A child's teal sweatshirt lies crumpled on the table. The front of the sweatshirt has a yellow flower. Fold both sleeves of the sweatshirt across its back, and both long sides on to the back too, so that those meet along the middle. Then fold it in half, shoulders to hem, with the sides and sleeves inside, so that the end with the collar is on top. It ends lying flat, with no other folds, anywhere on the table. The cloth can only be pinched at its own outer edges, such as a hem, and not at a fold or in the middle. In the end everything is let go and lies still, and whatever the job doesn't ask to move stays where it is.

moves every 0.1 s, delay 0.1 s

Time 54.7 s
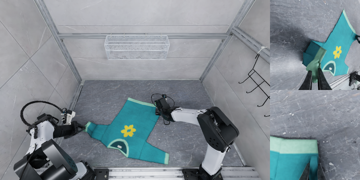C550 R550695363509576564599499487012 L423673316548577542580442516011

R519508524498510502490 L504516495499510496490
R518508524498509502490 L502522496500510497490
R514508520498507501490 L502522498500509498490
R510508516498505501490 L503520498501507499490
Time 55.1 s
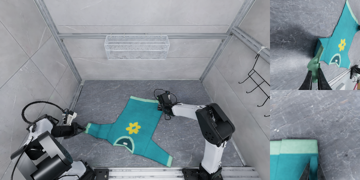C550 R557695371516576563597499477012 L422678315554577535579440510011

R505508509498503502490 L505513498501505499490
R502508504498502502490 L506508497501503498490
R500507502498501502490 L507505497500502497490
R498507502 L508504497499501497490
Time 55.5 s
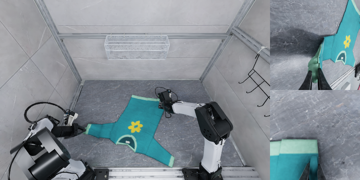C550 R559695374518577562597499474012 L421681315554577534581441505011

R498507502 L509503496499501496490
R498506503 L509503496499500496490
R498506502 L508502497499500496490
R499504501 L506501499499500497490
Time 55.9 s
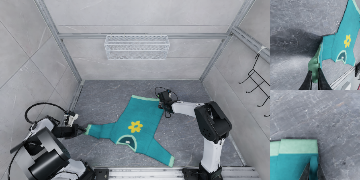C550 R559696374518577561596499473012 L422682314554577533581441505011

R498502500 L504499501
R498501500 L504499501
R497501500 L503498501
R497501500 L502498500
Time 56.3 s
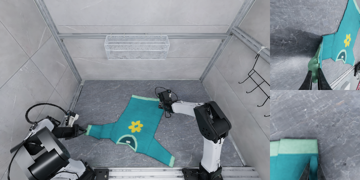C550 R559697374518577561596499473012 L422682314555577533580440505011

R498500500 L502499500
L502499500
hold
hold
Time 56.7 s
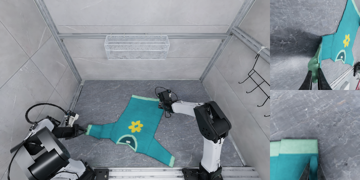C550 R559697374517578561596500473012 L422682314556576533579440505011

hold
hold
hold
L500500500500500500520
L500500500500500500520
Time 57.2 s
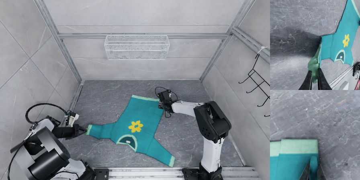C550 R559697374517578561596500473012 L423682314556576533579439506013

L500500500500500500516
hold
hold
hold
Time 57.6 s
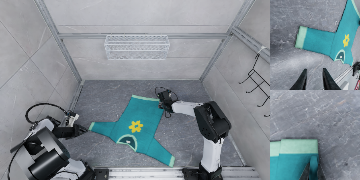C550 R559697374517578561596500473012 L423682314556576533579439506030

L499499500
hold
L498494503500501501500
L497490506500502503500
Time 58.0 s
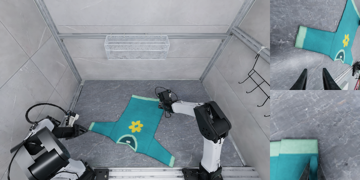C550 R559697374517578561596500473012 L423682314556576533579439506030

L499484520500505508500
L500479534500508514500
L509481551501510520500
L515485561501509524500
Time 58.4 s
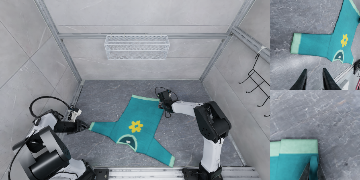C550 R559697374517578561596500473012 L426677321555579528582443499030

L525496564504506523500
L529503567507502522500
L534510567512498520500
L537510571517495518500
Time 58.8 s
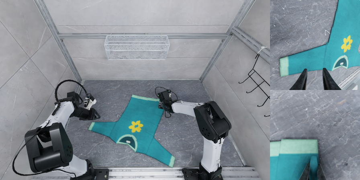C550 R559697374517578561596500473012 L441676336545587520589458484030

L541508576522494516500
L543508578524493515500
L545507581525493514500
L546503584527494513500
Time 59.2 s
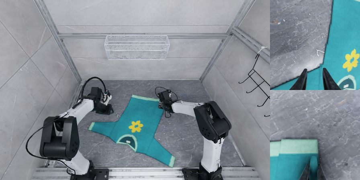C550 R559697374517578561596500473012 L460684350535590527593471476030

L548496589529494512500
L550491590531494511500
L546489584529494510500
L542488577528495508500
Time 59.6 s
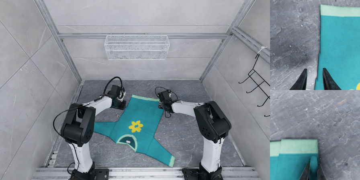C550 R559697374517578561596500473012 L479692367526588539594486469030

L527484564524494506500
L517481553521494505500
L506477541518493503500
L501476534515494501500
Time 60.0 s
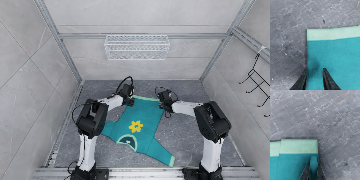C550 R559697374517578561596500473012 L491695379522585548594495466030

L497477529514494500500
L498478527513495500500
L498478527512495500500
L498479526512495500500
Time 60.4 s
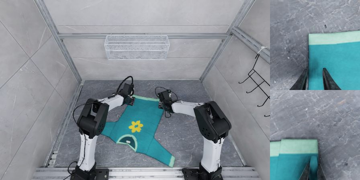C550 R559697374517578561596500473012 L491694381520584551595497468030

L499481523511496500500
L499486516508497500500
L500492510505498500500
L500495506
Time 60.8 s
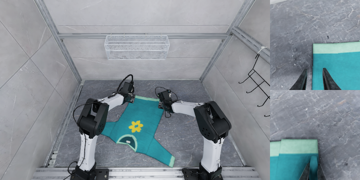C550 R559697374517578561596500473012 L490690386518579558596500471030

L501498502
hold
L501502499
L500502499
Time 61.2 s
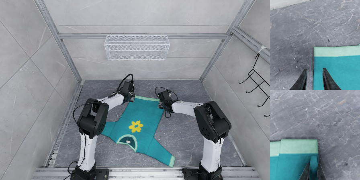C550 R559697374517578561596500473012 L490689387517578560596501472030

L500502499
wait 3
L502504503
L504508508
L504513509500501499500
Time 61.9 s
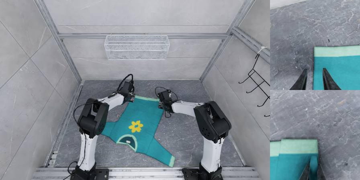C550 R559697374517578561596500473012 L490690388517578560596501472030

L503514507
L503512505
L504508505
L504506505
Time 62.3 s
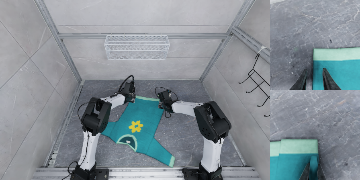C550 R559697374517578561596500473012 L491695389517579559596501472030

L504504504
L504505503
L503506502
L503504501
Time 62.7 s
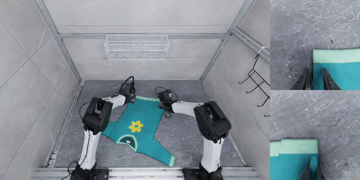C550 R559697374517578561596500473012 L492697390517578560596501472030

L502503500500502499495
L502502499499502499495
L502502499499502500495
L501502499499502500495
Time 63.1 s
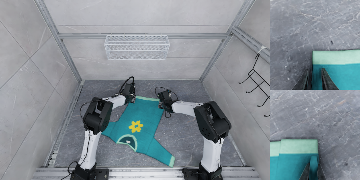C550 R559697374517578561596500473012 L492698391518578560596500472025

L501501499500502500495
L501501499500501500495
L500501499500501500495
L500501499500501500495
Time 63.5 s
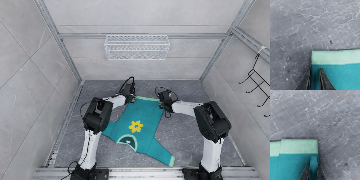C550 R559697374517578561596500473012 L492698390518578560596500471018

L499501499500501500495
L499501499500500500495
L499501499500500500495
L499501499500500500495
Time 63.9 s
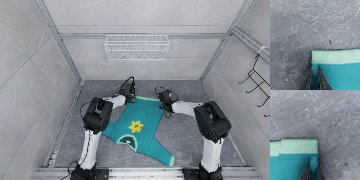C550 R559697374517578561596500473012 L493698390519578560595500470012

L499501499499500500495
L498502499499500500495
L498502499499499500508
L498502499
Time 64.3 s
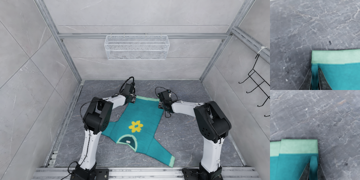C550 R559697374517578561596500473012 L493698391519578560595500470012

L499502498
L499502498
L499502498
L499502499
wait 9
R499493501 L499494499501499501490
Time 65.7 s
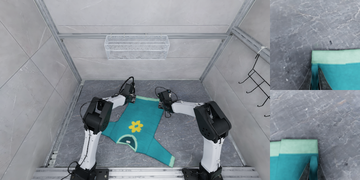C550 R559697374517578561596500473012 L492698391519578560595499470012

R498486503501498500490 L498487499
R495467508503496499490 L496467499503496500490
R492447513506494499490 L494448499505494500490
R488422519510491499490 L492422499509491499490
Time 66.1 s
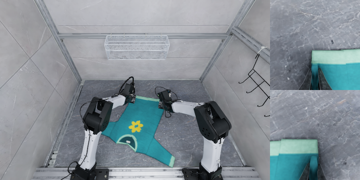C550 R559695374517578560597498474012 L491697390517579559596500472011

R487407521512490499490 L492398502513489498490
R486402519513489499490 L491385505517488497490
R487406516513489498490 L493382505519489497490
R487410511515489497490 L492386502522490497490
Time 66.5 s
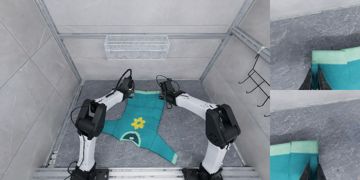C550 R555669382512570571598501482012 L487676390510574567598502483011

R486411509517489496490 L490390499523491497490
R485408508521490497490 L488389498526491497490
R485402510524491497490 L488385499529492497490
R487396511528492498490 L489380500532492497490
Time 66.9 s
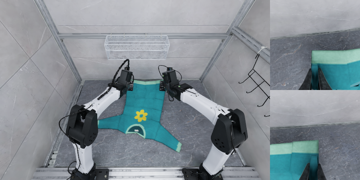C550 R551646386506558581600500492012 L484651390505561579600504491011

R489391514531494499490 L489375501534493496490
R491387515535495499490 L491370505538494496490
R493383515538496500490 L492368506541496496490
R495388513538497501490 L495373507542497497490
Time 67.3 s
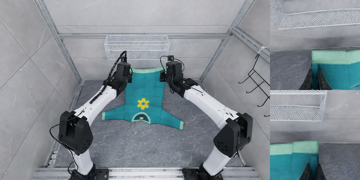C550 R548622391501538592600498499012 L482627392500541591600504498011

R497392511538499502490 L497378506541498497490
R499410507532500502490 L497394503536499497490
R500428505527500502490 L497410500530500497490
R501451503519500502490 L498435497522500498490
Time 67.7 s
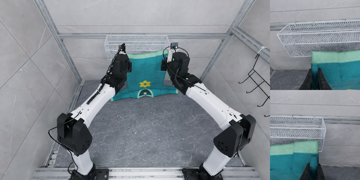C550 R547598394499511599600497501012 L482604396499514599600504501011

R500468502513500502490 L499451496516500498490
R499476501509500502490 L500460495513500498490
R499478501508500503490 L500463495511500498490
R500479501508500503490 L500465495510500497490
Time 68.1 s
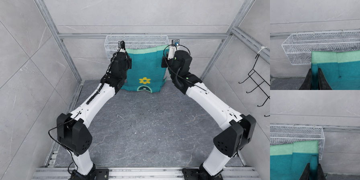C550 R546594395499504600600497501012 L482598396499506600600504501011

R500479501508500503490 L499465495510500497490
R500481500507500503490 L499470495509500497490
R500486499505500502490 L499480496506500498490
R500492500 L499488497504500499490
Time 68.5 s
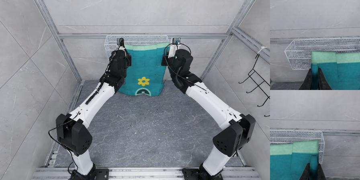C550 R546590395499498600600498501012 L481592396498500600600502502011

L499492497
L499494497
R500502500 L499496497
R500503500 L500497497
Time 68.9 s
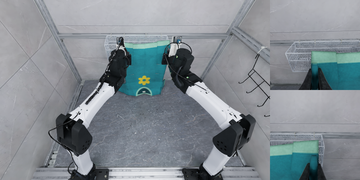C550 R546588395499496600600499501012 L481590396498497600600502502011

R500503500 L500497497
R500503500 L500498498
R500503500 L499497498
R500503500 L500498498
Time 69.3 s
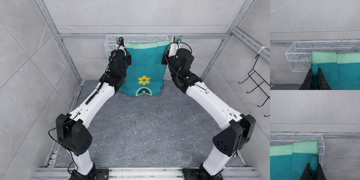C550 R546588395499496600600499501012 L481590396498497600600502502011

R500503500 L500498498
R500503500 L500498498
R500503500
R500503500
